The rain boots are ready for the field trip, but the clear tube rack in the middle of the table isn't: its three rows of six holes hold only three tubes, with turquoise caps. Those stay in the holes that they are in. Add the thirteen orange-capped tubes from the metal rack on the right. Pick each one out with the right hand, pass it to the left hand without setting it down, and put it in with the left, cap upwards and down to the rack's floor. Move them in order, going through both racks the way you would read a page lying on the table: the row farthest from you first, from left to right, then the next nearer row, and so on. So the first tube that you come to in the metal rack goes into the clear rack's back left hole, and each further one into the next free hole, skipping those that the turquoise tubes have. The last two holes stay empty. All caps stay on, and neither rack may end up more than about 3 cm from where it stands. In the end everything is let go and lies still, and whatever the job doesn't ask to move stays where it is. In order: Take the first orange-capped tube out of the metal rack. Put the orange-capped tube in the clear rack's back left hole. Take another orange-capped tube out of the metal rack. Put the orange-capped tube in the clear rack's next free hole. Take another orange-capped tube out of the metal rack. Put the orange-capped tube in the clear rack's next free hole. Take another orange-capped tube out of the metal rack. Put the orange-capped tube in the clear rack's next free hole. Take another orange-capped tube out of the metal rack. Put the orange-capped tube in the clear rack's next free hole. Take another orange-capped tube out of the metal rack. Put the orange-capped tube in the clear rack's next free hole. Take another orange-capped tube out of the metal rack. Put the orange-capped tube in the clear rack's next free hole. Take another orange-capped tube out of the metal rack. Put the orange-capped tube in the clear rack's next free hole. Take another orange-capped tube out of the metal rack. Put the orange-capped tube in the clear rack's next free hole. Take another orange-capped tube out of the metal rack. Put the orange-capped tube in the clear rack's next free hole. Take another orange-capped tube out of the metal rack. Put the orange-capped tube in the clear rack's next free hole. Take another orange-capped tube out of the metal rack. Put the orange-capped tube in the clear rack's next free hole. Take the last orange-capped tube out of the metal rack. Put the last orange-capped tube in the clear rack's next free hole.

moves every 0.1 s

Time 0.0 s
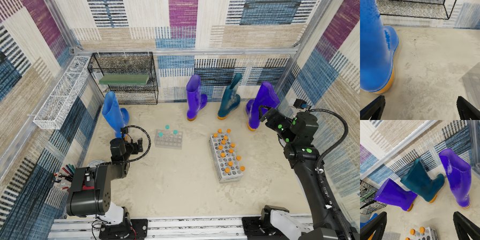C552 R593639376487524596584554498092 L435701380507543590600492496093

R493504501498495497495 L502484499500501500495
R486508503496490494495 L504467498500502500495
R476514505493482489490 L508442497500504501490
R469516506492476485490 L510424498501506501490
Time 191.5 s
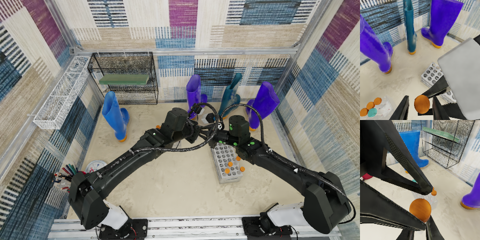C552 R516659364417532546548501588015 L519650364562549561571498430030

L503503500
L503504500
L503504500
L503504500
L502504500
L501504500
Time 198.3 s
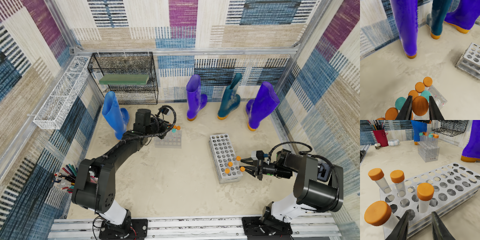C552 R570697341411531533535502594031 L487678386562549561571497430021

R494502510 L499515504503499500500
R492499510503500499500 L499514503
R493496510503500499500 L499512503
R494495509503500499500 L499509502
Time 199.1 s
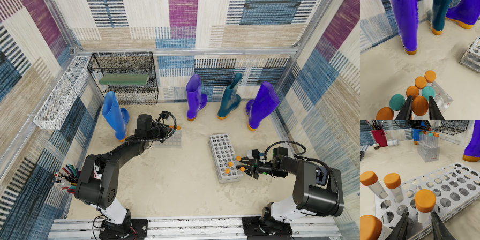C552 R566698343411531533535503594031 L487686386562548562571498430021

R496496504504499499500 L499507501
R497496503504499499500 L499505501
R498495504504499498500 L500502500
R498495504504499498500
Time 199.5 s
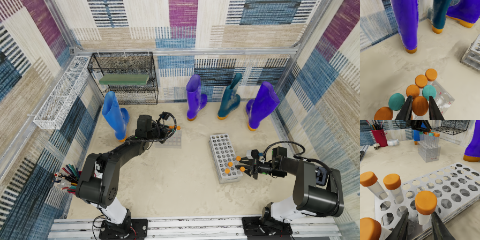C552 R566698343411531532535504594031 L486687386562549561571497430021

R498495504504499498500
R499496504504499498500
R499497504504500499500
R500498503
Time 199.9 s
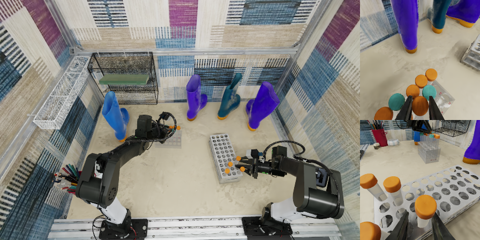C552 R565697343411531533535501594031 L486687386562549561571498430021

R500499502
hold
hold
R500501499
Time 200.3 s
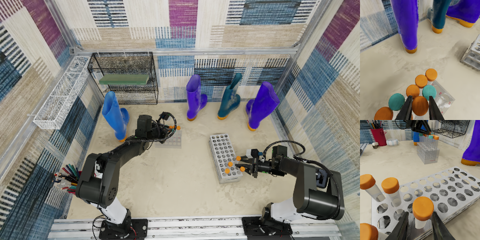C552 R565697344411531533535499594031 L486687386562549561571498430021

hold
hold
hold
R500501499499499500494 L500500500500499500514
R500501499499499500494 L500501500500499500511
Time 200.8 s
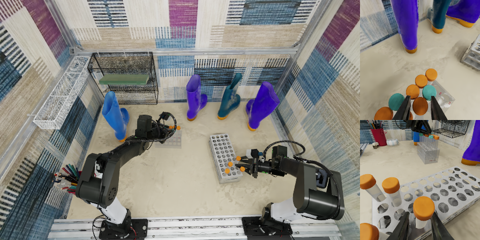C552 R565697344411531533535499594028 L486687386562549561571498430029

R500501499499500500488 L499499499499499500505
R500500501500500500488 L500498499
R500500501500500500488 L499488497
R500500501499500500490 L498478496
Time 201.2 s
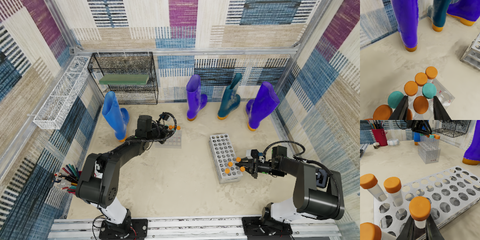C552 R565697343411531533534500594014 L486688385561551560571497430032

R500491500498500500492 L500461492500499500500
R500483499498500500492 L502446489
R500464498498500500495 L510441483
R500449497498500500504 L517446476
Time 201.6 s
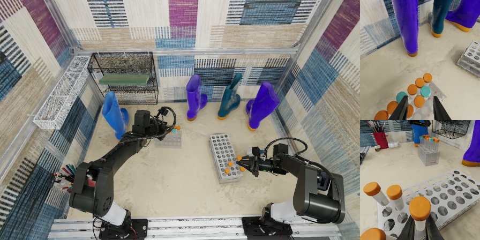C552 R565691344410531532534501594014 L486675383561550562572499431032

R501435498498502500500 L524457469
R501430497496504501500 L526463467
R499426499496507500500 L524462469498497499500
R497423503495510500500 L522459470499496499500
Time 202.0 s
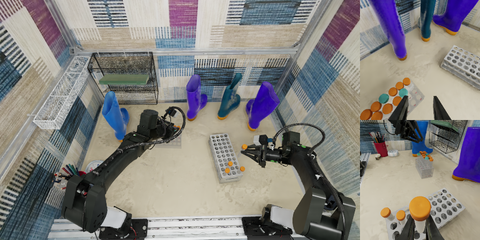C552 R565668346412531536537496593014 L496665373562551560570499429032

R474441514496512501500 L521458470500495499500
R452461524496512502500 L520458470500495499500
R435485532496512503500 L519458470500495499500
R435493545498515504500 L519458470500495498500
